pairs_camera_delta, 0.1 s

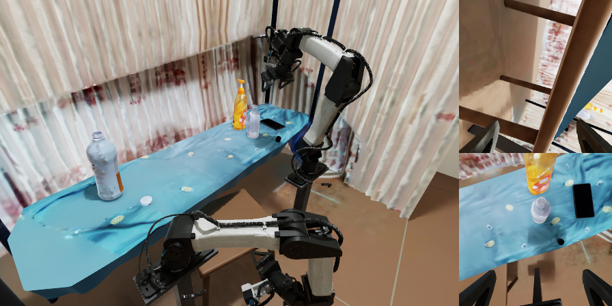R 189 -290 997, -26 52 81, 86 -26 44, 93. L 99 387 787, -52 -14 84, -33 -88 -35, 84. Camera 1017, 0 -86 -52

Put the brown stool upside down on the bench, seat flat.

R: position x=+0 y=+0 z=+0 grip=+1 | L: position x=-24 y=-17 z=-6 rotation rx=+0.4 ry=-4.8 rz=+10.4
